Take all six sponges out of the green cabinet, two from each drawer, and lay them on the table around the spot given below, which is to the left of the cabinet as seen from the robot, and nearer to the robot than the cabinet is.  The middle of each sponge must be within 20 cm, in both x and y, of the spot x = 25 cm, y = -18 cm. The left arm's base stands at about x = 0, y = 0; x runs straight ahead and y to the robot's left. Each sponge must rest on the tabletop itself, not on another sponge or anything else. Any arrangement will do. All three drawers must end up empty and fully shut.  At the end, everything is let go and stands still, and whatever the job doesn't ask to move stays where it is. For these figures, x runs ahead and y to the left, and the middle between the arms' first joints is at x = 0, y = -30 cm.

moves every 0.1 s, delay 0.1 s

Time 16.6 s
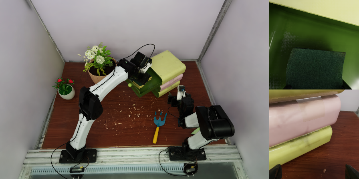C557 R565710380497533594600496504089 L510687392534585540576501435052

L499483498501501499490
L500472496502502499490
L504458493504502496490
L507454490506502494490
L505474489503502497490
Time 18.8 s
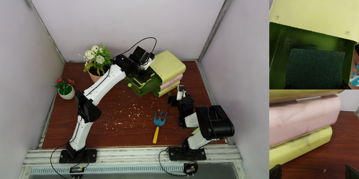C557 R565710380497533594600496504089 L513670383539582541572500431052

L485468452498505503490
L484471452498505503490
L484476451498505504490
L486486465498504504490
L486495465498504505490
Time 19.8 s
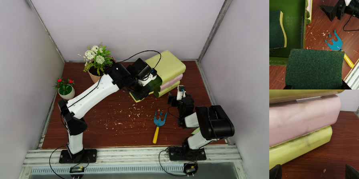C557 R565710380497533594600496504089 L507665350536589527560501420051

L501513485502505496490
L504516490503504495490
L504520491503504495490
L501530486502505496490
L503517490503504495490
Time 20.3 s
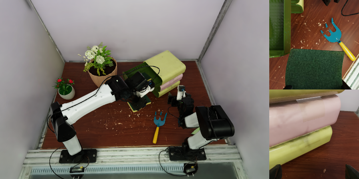C557 R565710380497533594600496504089 L505677342535591524556501417051

L505518494503504494490
L505520497504503493490
L502530496503503495490
L503520497502503495490
L506520500503503495490
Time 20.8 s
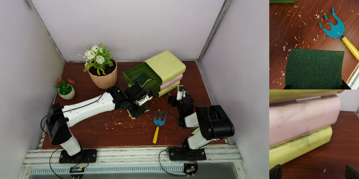C557 R565710380497533594600496504089 L503691339535591523554501416051

L506523501503503494490
L503535500503503495490
L503524500502502496490
L505523502503502495490
L507526504503502495490
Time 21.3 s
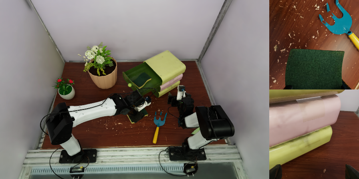C557 R565710380497533594600496504089 L503703338536590524554500416051

L503541503502502497490
L502533501
L503532502501502498490
L504528503502502497490
L503531503501502497490
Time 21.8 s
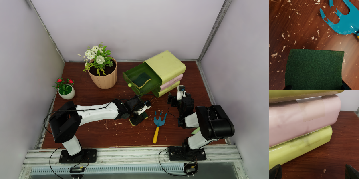C557 R565710380497533594600496504089 L504716339538589525553501415051

L500531502
L500521502
L500515503
L500513502
L499516501
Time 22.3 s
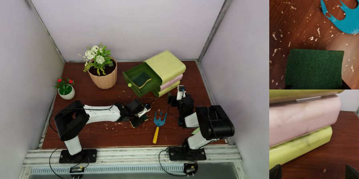C557 R565710380497533594600496504089 L505723339540588525553500415051

L497518500
L496517500
L496515500
L496515500
L496514500
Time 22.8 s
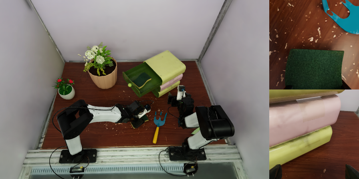C557 R565710380497533594600496504089 L505727340540588525553500415051

L495511499500501501538
L495509499500501501538
L495507499500501501524
L495507499
L494507499
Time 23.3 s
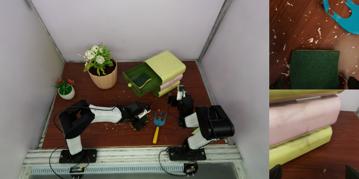C557 R565710380497533594600496504089 L506728340541588525553500415087

L494507498
L494507499
L496505500
L499502501
hold
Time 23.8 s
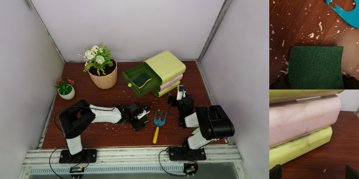C557 R565710380497533594600496504089 L504730339539588525552501415087

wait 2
L500489499
L501478498
L501457498
L503435500501499498500
L503417502502498497500
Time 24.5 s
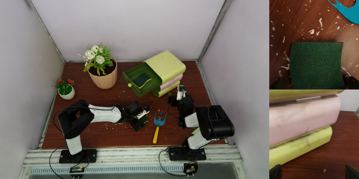C557 R565710380497533594600496504089 L503727339538590524552501415087

L499415501501496498500
L492421499499495501500
L486427497498495503500
L484429499498494504500
L482428502499493504500
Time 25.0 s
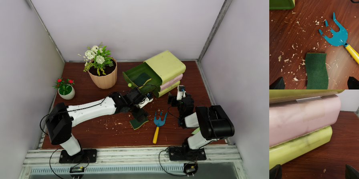C557 R565710380497533594600496504089 L507696342543586527553500416087

L483430515500491503500
L483436526500490502500
L485458534499490503500
L488480536498491505500
L491493534497493506500
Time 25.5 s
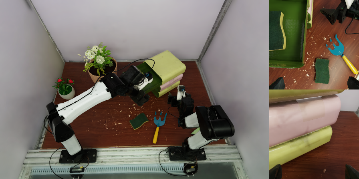C557 R565710380497533594600496504089 L506668353543583534562500421087

L493496521498496505500
L495495523500496502500
L496495527501496501500
L500494538502495499500
L500496530501496499500
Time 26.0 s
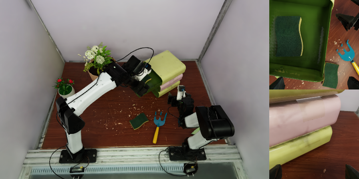C557 R565710380497533594600496504089 L505668368538585537568502427087

L501499528500497500500
L503499529501497499500
L506498537502496498500
L502500526501497499500
L503508521499498500500
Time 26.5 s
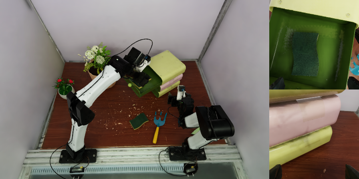C557 R565710380497533594600496504089 L506670382537584540572502431087

L505512516
L508513517499499500500
L505510513
L504509508
L504505505500500500500
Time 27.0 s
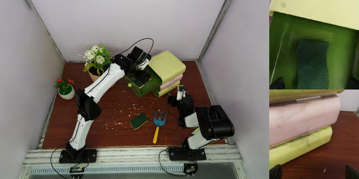C557 R565710380497533594600496504089 L508677389535585539574501432087

L504504505
L505507506
L505506506
L505505506500500500500
L504507505
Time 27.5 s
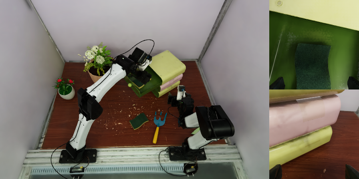C557 R565710380497533594600496504089 L509680390535585539573501432087

L504509505
L502506503
L501501502
L501500502
hold
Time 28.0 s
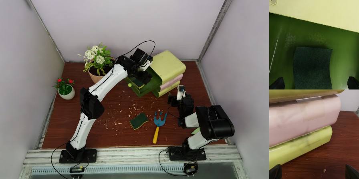C557 R565710380497533594600496504089 L510682392534586539573501432087

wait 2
L501507502
L502513504
L502518504
L503516505
L504512505
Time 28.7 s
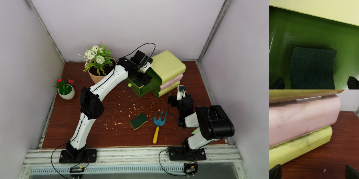C557 R565710380497533594600496504089 L510688392533587537573501432087

L505507505
L504502504501500499494
L503499502501500499494
L502498501501500499489
L502497501501500499492
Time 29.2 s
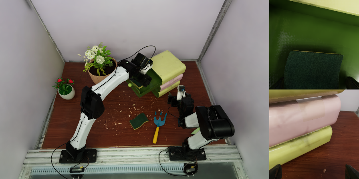C557 R565710380497533594600496504089 L511692393533587537574501432079

L501497501501500499489
L501497500500500500493
L500498500500500500472
L500498500500500500475
L500498499500500500486
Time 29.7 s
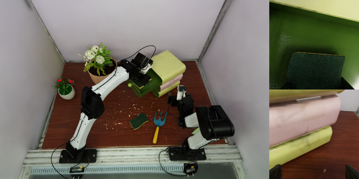C557 R565710380497533594600496504089 L511691394534586538574501432055

L500498499500500500491
L500498499500500500491
L500498499500500500491
L501487499501501499490
L502476498502502498490
L503462495505503496490
L503455491506503496490
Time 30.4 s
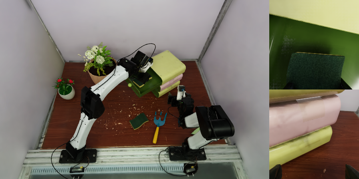C557 R565710380497533594600496504089 L512686394536585540573501432053

L503457486505502495490
L503450485507501494490
L502459487506501494490
L502466489505501495490
L500473492504500496490
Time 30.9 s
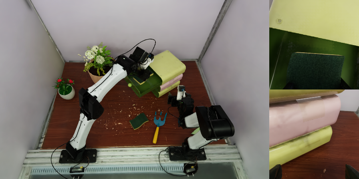C557 R565710380497533594600496504089 L512677392539581543572502431052

L499480494503500497490
L500481495503500497490
L500481495503500497490
L500483495503500498490
L500488496
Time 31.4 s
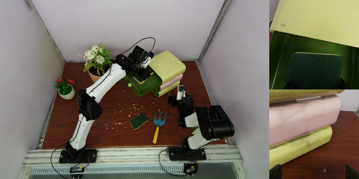C557 R565710380497533594600496504089 L512673392541580544572502430052

L500496498
L500503501
L499506502
L500506502
L500506502
L500505502
L500505502
L500505501
L500505501
L500504501
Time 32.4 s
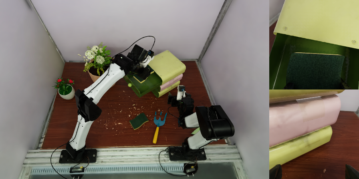C557 R565710380497533594600496504089 L513670390542579545572502430052

L501501502
hold
hold
hold
hold
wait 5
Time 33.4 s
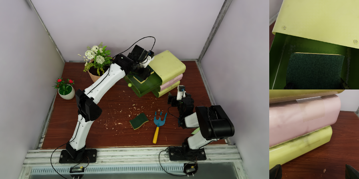C557 R565710380497533594600496504089 L513671390542579545572502430052

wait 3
L488495494498500501490
L475490489497501502490
L464484483496501503490
L454477478496502503490
L450467476497502502490
L462471479498503501490
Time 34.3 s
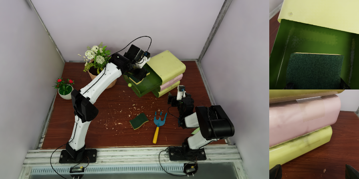C557 R565710380497533594600496504089 L503668387539582542572502431052

L464476477497504502490
L463484475494504503490
L456486472493504505490
L462486475494504503490
L461486473495504503490
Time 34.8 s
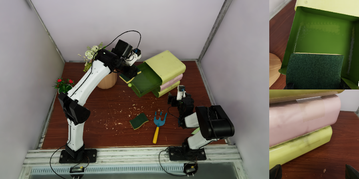C557 R565710380497533594600496504089 L492662384537584540572501430052

L459489471495505502490
L453491469495504503490
L462491474496504502490
L464494474498504501490
L464500473498505500490
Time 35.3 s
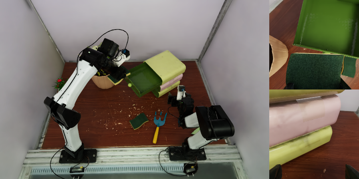C557 R565710380497533594600496504089 L477659377535586537571501429052

L457506471497505501490
L468499479500504499490
L471500480502504498490
L472505479502505497490
L464512478501505497490
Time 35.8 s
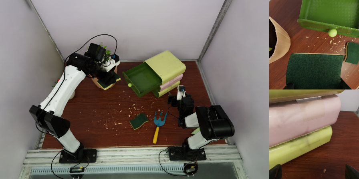C557 R565710380497533594600496504089 L464662370534588533570500429052

L473505483502504497490
L476506483503505497490
L476510482503506497490
L468517478502505497490
L475510482502505497490
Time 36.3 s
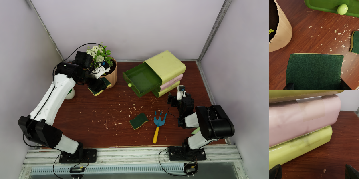C557 R565710380497533594600496504089 L448669364534588533570500429052

L481513483503506497490
L483519484503506497490
L478529481502505497490
L484519485502505497490
L490520488503505497490
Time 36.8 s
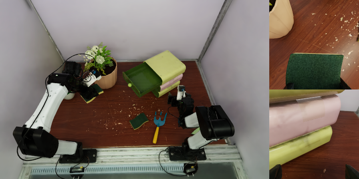C557 R565710380497533594600496504089 L439678360534588533570500428051

L494525490504506497490
L491536487503505497490
L494526490503504497490
L498525494504504497490
L502527497504504497490
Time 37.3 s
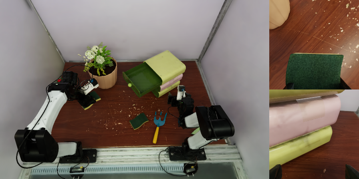C557 R565710380497533594600496504089 L434691357535588532568500427051

L502537495503503497490
L502528496503502497490
L502529498503502497490
L503531500504502497490
L503541498502502497490
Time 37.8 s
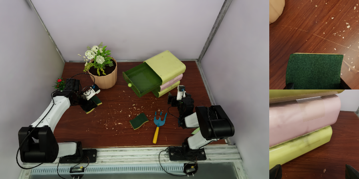C557 R565710380497533594600496504089 L434703356536587534567501426051

L503533497501502497490
L503530499502502497490
L503527501503502497490
L503531498502502497490
L503529496501502497490
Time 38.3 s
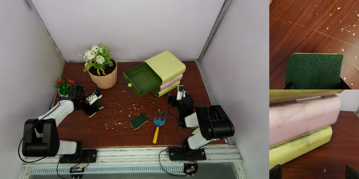C557 R565710380497533594600496504089 L434718356536587534567501426051

L503518497502501497490
L503513498502501497490
L503512497501501497490
L503514494500501497490
L503514491499501497490
